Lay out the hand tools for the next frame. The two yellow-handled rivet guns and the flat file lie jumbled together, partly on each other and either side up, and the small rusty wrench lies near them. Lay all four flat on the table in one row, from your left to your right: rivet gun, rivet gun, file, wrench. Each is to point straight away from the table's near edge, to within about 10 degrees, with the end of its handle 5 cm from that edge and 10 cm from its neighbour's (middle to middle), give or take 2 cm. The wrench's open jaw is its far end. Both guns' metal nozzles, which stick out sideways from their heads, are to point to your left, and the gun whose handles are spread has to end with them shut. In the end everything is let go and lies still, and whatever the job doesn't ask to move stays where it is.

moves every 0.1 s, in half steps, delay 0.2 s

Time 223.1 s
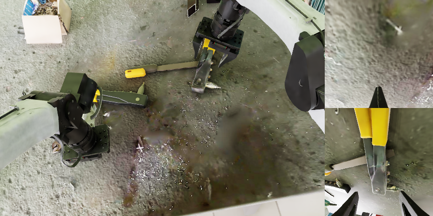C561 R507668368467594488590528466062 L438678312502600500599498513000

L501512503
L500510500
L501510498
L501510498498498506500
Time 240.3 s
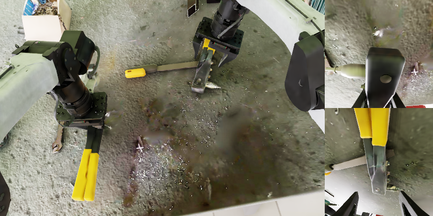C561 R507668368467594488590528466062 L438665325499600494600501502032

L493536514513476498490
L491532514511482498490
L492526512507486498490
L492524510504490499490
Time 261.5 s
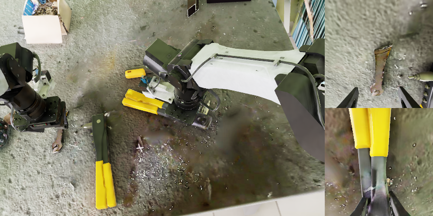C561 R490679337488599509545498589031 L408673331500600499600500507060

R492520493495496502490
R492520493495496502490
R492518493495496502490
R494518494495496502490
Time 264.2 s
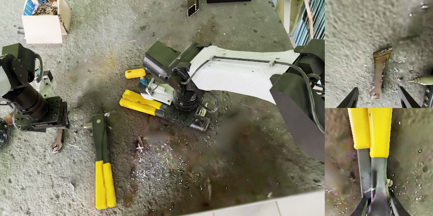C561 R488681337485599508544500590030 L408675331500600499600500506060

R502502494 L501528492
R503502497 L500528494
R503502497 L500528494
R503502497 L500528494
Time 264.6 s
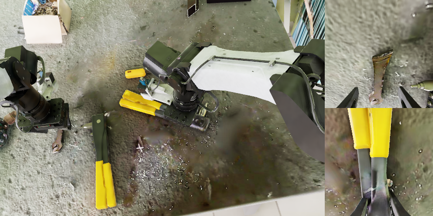C561 R488681337485599508544500590030 L408677332500600499600500506060

R503502497 L501528492
R503502497 L501528490
R503502497 L500526489
R503502497 L500528489
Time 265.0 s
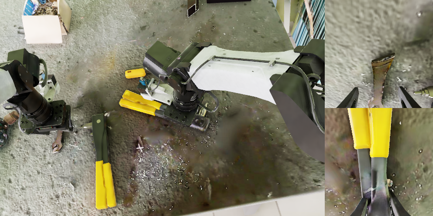C561 R488681337485599508544500590030 L408680332500600500600500506060

R503502497 L501530490
R503502497 L500500500
R503502497 L500500500500500500500
R503502497
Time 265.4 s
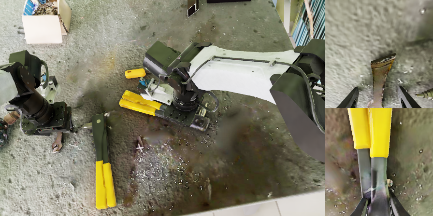C561 R488681337485599507544500590030 L409681331499600499600501506060

R503502497
R503502497
R503502497 L500502500500500500460
R503502497 L500502500500500500460
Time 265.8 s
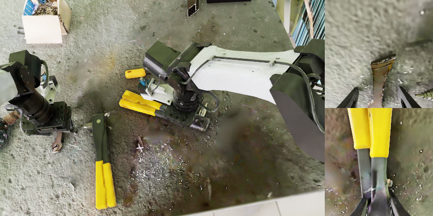C561 R488681337485599507544500590030 L409681332499600500600501506060

R503502497 L500502500500500500460
R503502497 L500500500500500500479
L500500500500500500492
R503502497 L500502500500500500492
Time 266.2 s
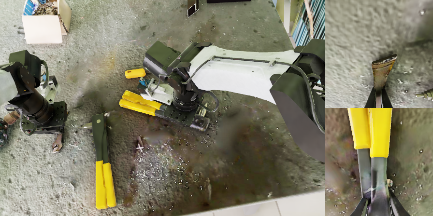C561 R488681337485599507544500590030 L408681332499600500600501506009

R503502497 L500502500500500500492
R503498499 L501472498
R500494500 L502444494
R500494500501500498514 L503416492500502500492
R502494501501500498510 L506402489
R500494500501500498509 L507398487504504499492
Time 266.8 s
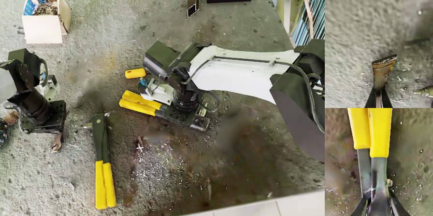C561 R488681337485599507544500590030 L409679331500600498600500506009

R495492507 L508408484
R491490514506502502500 L506428483502504501492
R491488514508502503514 L513444481500510500492
R491486514508502503514 L519454483500514500492
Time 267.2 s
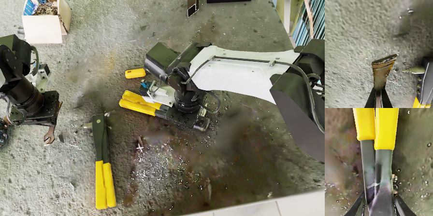C561 R490681335487599504543502590040 L409667331499600500600501504009

R492486516508502503508 L520456486502516501492
R493484521509502503500 L518456491504516499492
R493484521509502503500 L515456495506514500492
R493482521509504503500 L513456494506512500492
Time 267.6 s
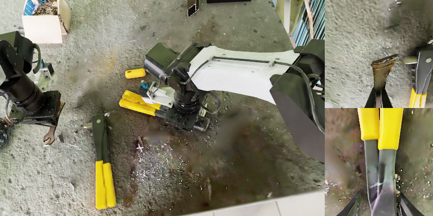C561 R489681334486599503543503590053 L412665329500600497600500498009

R493480521509504503500 L513458494506512500492
R493480521509504503500 L512458496506512500492
R493480521509504503500 L508462496508508501492
R493480521509504503500 L503466499508504501492
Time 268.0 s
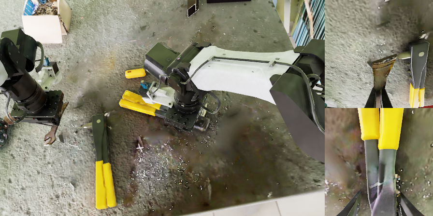C561 R490681334487599503543503590053 L414663329500600496600500491009

R493480521509504503500 L501468498508502501492
R493480519508504503500 L499472497506500500492
R491480518508502503500 L499472497506500500492
R490482516508502503500 L499472497506500500492
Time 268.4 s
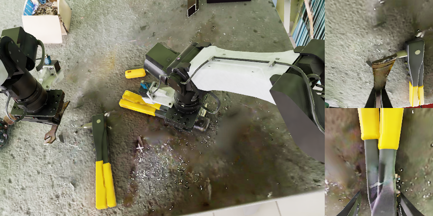C561 R490681334487599503543503590053 L415662329500600497599500489009

R493488514508502503500 L499472497506500500492
R495490513506502502500 L499472497506500500492
R495490513506502502500 L499472497506500500492
R493490513506502502500 L499476497
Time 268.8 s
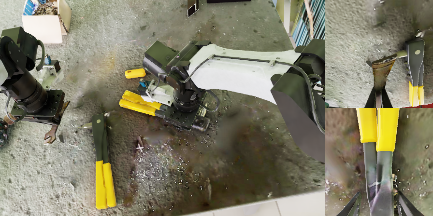C561 R489680335487599504543502590053 L415661329500600497599500489009

R493490513506502502500 L499486497
R493490513508502503500 L500496500
R493490513506502502500
R493490513506502502500
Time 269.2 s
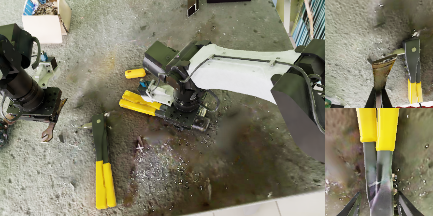C561 R489680335487599504543502590053 L415658329499600500599501489009

R493490513505502504500
R493490513505502504500
R492490512505502504500
R492490510505502504500
R492490510505502504500
R492490512505502504500
R492492510505502504500
R492490510505502504500
R492492510505502504500
R492490510505502504500
R492490510505502504500
R494462511505502504510 L518500496500516500492
R497430509505502504510 L539498491500532500492
R494432511507502505506 L537498492500532500492
R497414509507502505500 L538498488500534500492
R502406507507502505500 L535500485500532500492
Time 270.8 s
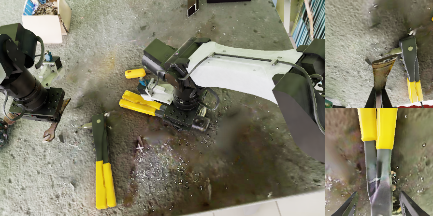C561 R489677335487599504543502590063 L418658329499600500598501481009

R504396506 L538500482500536500492
R528404516 L545500482500540500492
R553420529 L544500484500540500492
R571438540 L541500485502540501492
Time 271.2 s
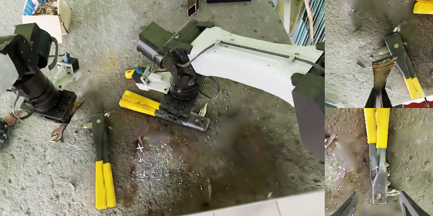C561 R489665335486599505543501590063 L424658327499600499594500466009

R578456549 L542502483502538501492
R574468548 L542500483502540501492
R571472546503494503500 L541500485502540501492
R571476544503492503500 L541500487502540501492
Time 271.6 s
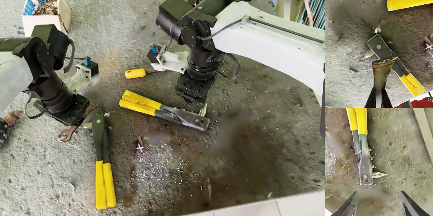C561 R500658342487599506546501589063 L431658326499600499586500448009

R571482544503492503500 L540502484502540501492
R572486543503492503500 L540502484502538501492
R572488543503492503500 L540502484502538501492
R572488543502492505500 L541500487503540499492
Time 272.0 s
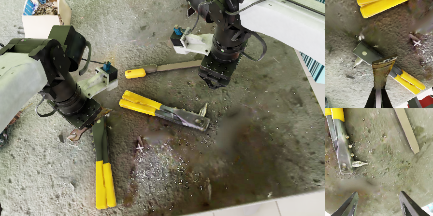C561 R513656350487599506546501589063 L437659325499600499574500433009

R572488543502492505500 L541500487501540498492
R569488544502494505500 L540502484501540498492
R568486547503492503500 L541502485501540498492
R565488551503492503500 L543502486501540498492
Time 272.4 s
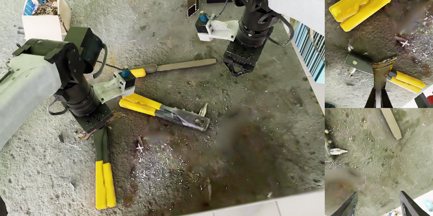C561 R526656357487599505546501589063 L444659323499600499560500420009

R563498550501492503500 L550504484500546500492
R565512544497492501500 L557504484500550500492
R542520525495492502500 L563506484500554500492
R517518512495494502500 L563506489501556498492
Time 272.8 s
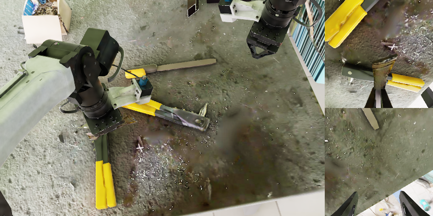C561 R538652366486599509546499589063 L451659321499600500542500409009

R497512503497494503500 L563508490500558500492
R489510502499494504500 L563512490498558499492
R489512502 L563516489496558501492
R490512503 L562518486496558501492
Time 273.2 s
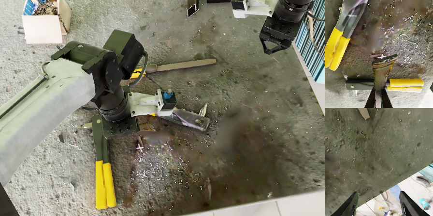C561 R543653368486599507546500589063 L461658319499600501515501401009

R490512503 L561516483496558501492
R490512503 L560516479495558502492
R490512503 L562514480495558502492
R490512503 L562516480495558502492
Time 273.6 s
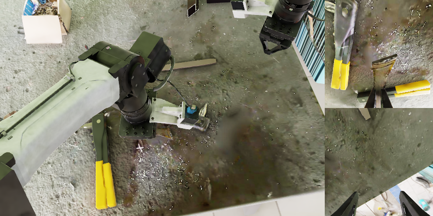C561 R543653368486599507545500589063 L471658318500600502487502401009

R490512503 L559516478494558504492
R492512504 L557518478492558504492
R495510502 L557518478492558504492
R496506501 L557518478494560504492
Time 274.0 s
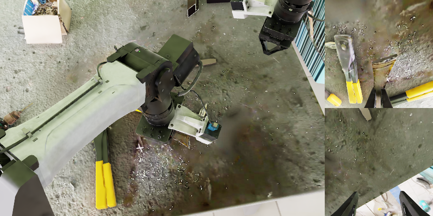C561 R543653368485599507544501590063 L482659317501600503459503409009

L556518475494560506492
L556518475492560506492
L556518475492560506492
L554520474492558506492
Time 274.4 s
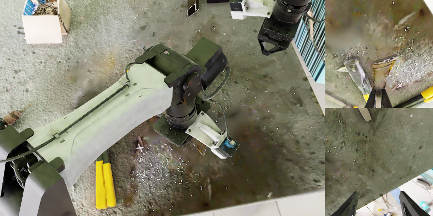C561 R542654368485599507544501590063 L493659315501600503435503424009

L552522472493558508492
L552524472493560508492
L552536472493560508492
L550548473493560508492
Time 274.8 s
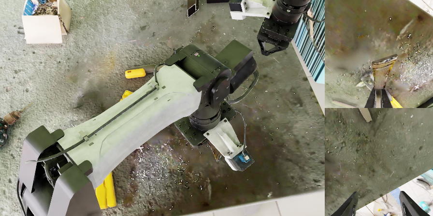C561 R542654368485599507544501590063 L504659314502600503416503446009

L534570476491548507492
L522580480493536508492
L514580486494526506492
L511576487494520504492
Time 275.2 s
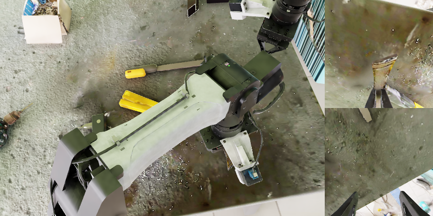C561 R542654368485599507544501590063 L512665311501600502405501469009

L507568487494516504492
L505562487494512504492
L500556487494508504492
L498554487494504504492
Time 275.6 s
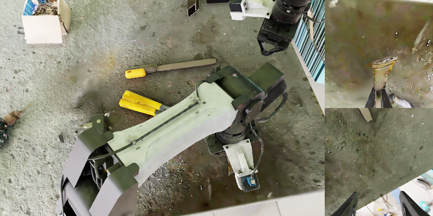C561 R542654368485599506544501590063 L514672311500600502402501478009

L495552485494504504492
L495552485494504504492
L495550485494504506492
L496548486494502506492
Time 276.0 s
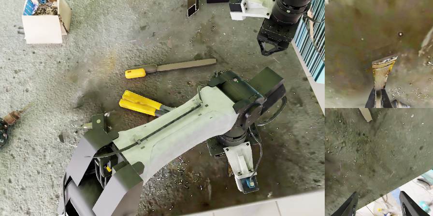C561 R542654368485599506544501590063 L514675311501600502402501479009

L495544485494502506492
L495538485494502506492
L493534485494502506492
L491532484494502506492
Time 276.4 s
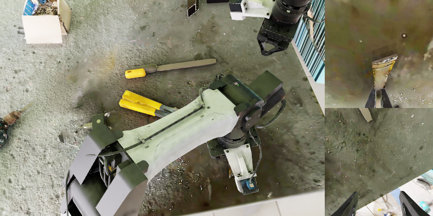C561 R542654368485599506544501590063 L515678312501600502402501479009

L491532484494502506492
L491532484494502506492
L491532482494502506492
L491532482494502506492
